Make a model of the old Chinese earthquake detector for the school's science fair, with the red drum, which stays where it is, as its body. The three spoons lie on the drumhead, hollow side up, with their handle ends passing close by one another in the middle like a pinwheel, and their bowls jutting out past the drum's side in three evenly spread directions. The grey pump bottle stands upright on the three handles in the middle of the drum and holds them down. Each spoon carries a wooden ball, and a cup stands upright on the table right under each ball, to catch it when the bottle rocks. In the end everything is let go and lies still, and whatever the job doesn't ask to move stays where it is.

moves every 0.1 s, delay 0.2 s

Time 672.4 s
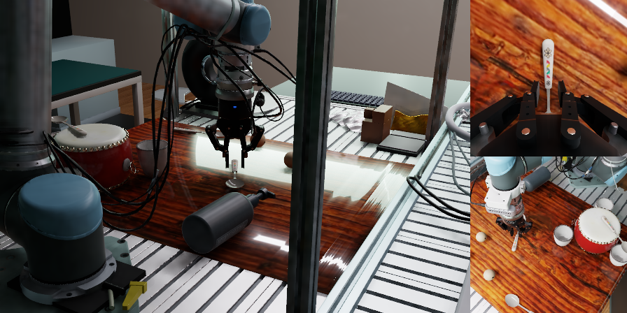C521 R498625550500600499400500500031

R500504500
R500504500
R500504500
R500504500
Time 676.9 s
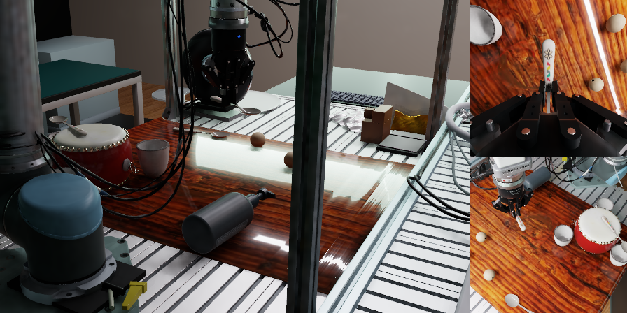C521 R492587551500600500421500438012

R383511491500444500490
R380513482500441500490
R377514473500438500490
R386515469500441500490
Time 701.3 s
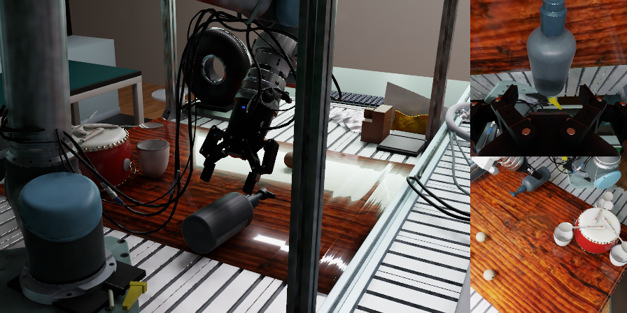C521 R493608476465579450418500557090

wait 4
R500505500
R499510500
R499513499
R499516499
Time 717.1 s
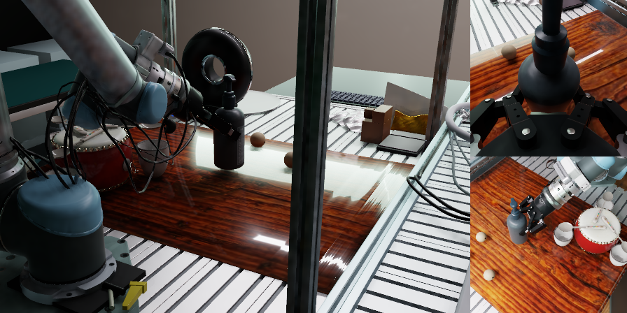C521 R496606553568562540448501586072

R499504500
R499504500
R499504500
R499504500
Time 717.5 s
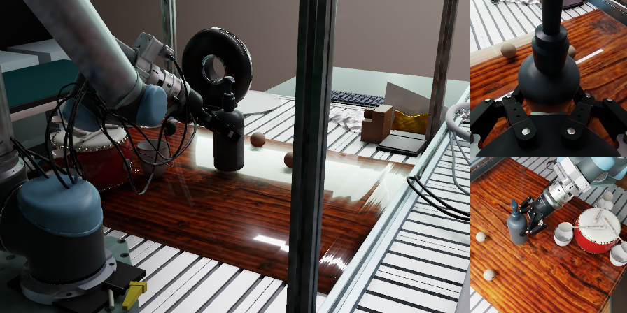C521 R496607553568562540448501585072

R499504500
R499504500
R499504500
R499504500
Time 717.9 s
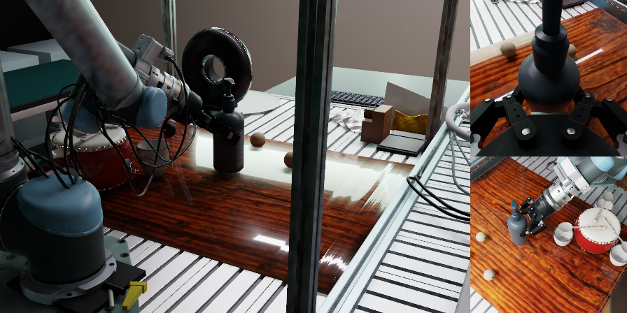C521 R495608553568562540448501585072

R500504500
R500504500
R500503500
R500502500
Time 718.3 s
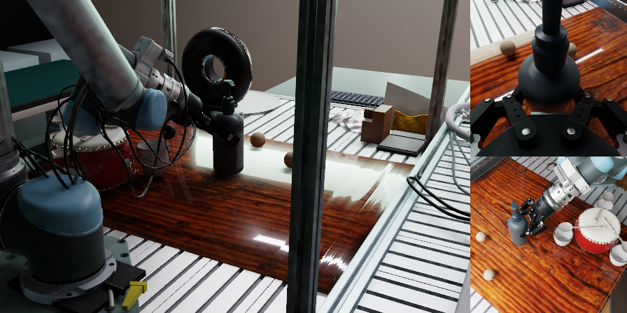C521 R495609553568562540448501585072

hold
hold
hold
hold
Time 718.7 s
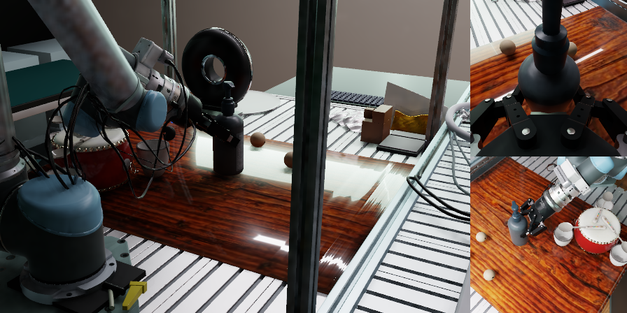C521 R495609553568562540448501585072

R500500500500500501518
R500500500500500501518
R500499500500500501518
R500499500500500501518
R500498500500500500518
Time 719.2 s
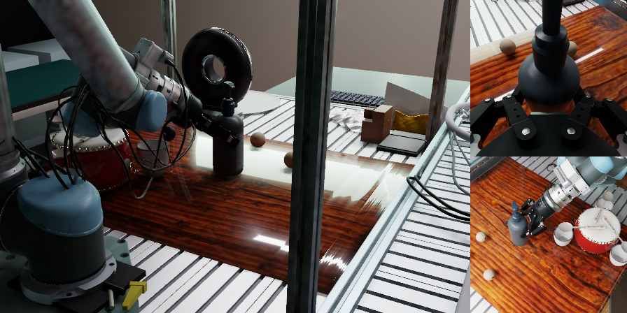C521 R495609553567562540448501585072

hold
R497497498
R494495496
R487489492
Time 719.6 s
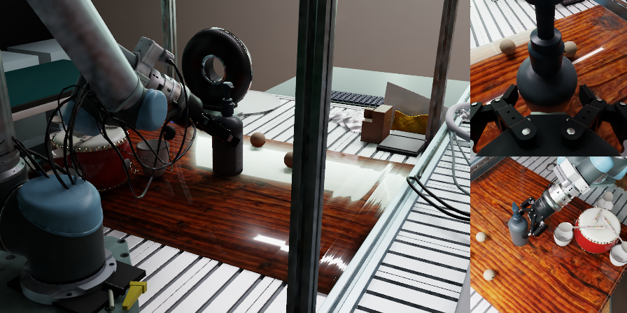C521 R495609553567562540448500586090

R481484488
R469473480498498500500
R458464473497496501500
R449456468492489501460
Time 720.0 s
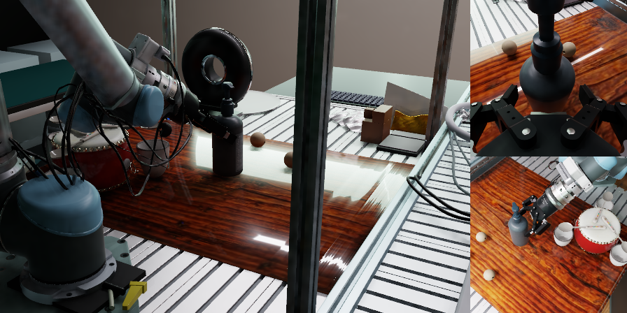C521 R493606551567562540448500586090

R444451465489483502460
R441448463486477502460
R440447462483474503490
R453460470487479502460
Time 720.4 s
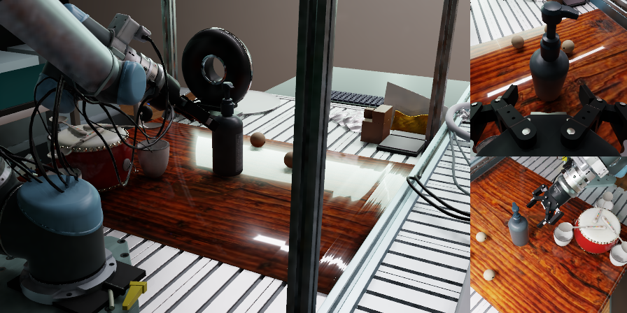C521 R482596545563565542442504581083

R468473479491485501470
R481486487495491501481
R490493494497495500481
R495497497498498500490
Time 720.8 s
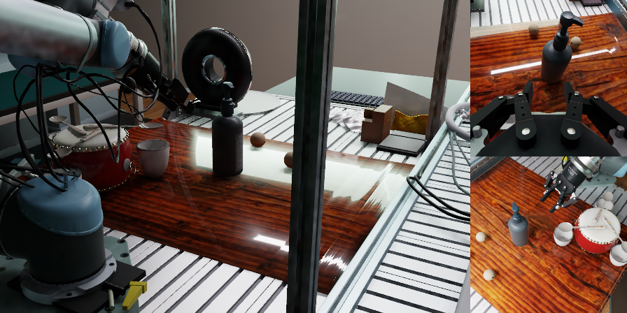C521 R470586538554571545428511569045

R498499499
hold
hold
hold
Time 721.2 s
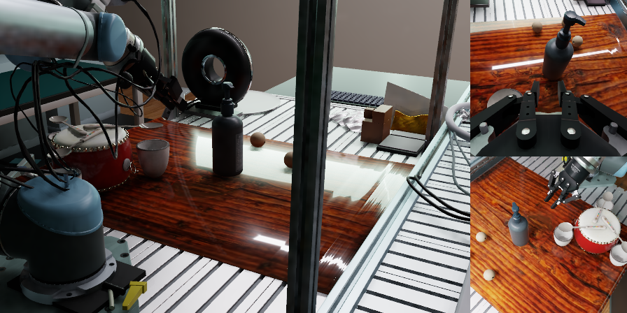C521 R468585537553572545426512567031

hold
hold
hold
R497501503499498500500
R486504511493491500500
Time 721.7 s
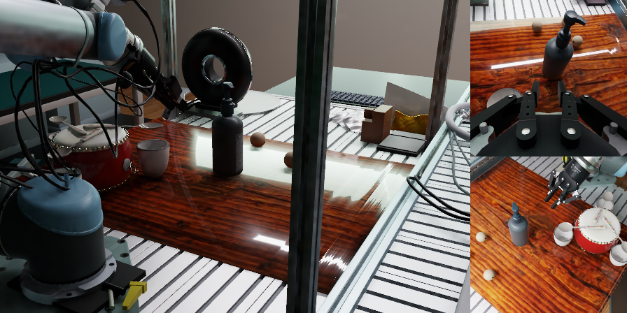C521 R468585537553572545426513567031

R468507521485481501500
R447512531475469502500
R426515537467457503500
R406518538461448504500
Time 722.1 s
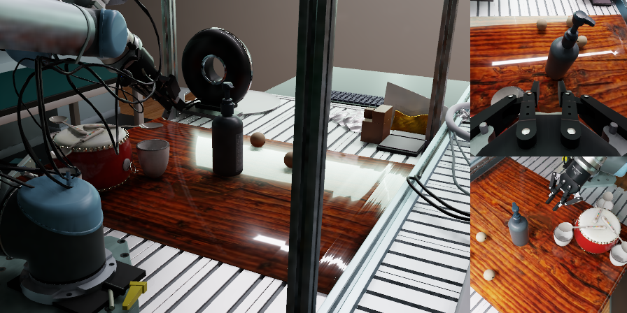C521 R465585539550575544422516561031

R390519533458440505500
R380518525457436507500
R375516514458435509500
R378512504461437510500
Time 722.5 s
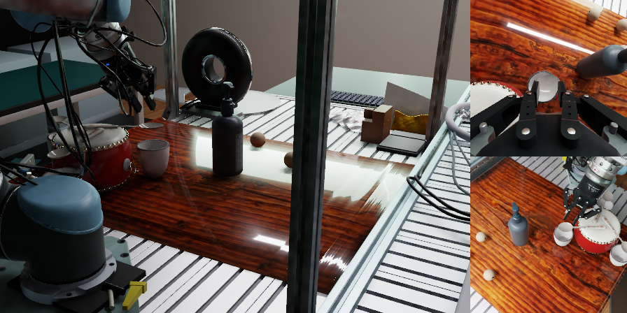C521 R441590550527590533404525511031

R388508495465443511500
R405504490472452511500
R429502490479464509500
R454500491486477506500
